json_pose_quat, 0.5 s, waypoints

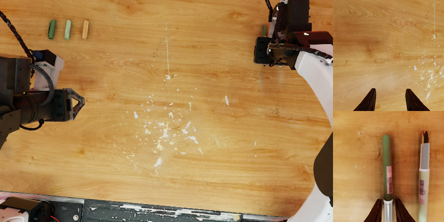R 484 -249 14, 33 0 -94, 2 -100 0, 20. L 279 232 112, 33 -32 -89, 1 -94 34, 44. Camera 157 -4 754, 18 2 -98, 9 -100 0
{"right": {"position": [0.484, -0.249, 0.014], "rotation": [0.001, 0.985, 0.008, 0.170], "gripper": 0.020}, "left": {"position": [0.279, 0.232, 0.112], "rotation": [0.169, 0.971, 0.036, 0.165], "gripper": 0.044}}

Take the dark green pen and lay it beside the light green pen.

{"right": {"position": [0.481, -0.249, 0.048], "gripper": 0.019}, "left": {"rotation": [0.169, 0.971, 0.035, 0.165], "gripper": 0.045}}
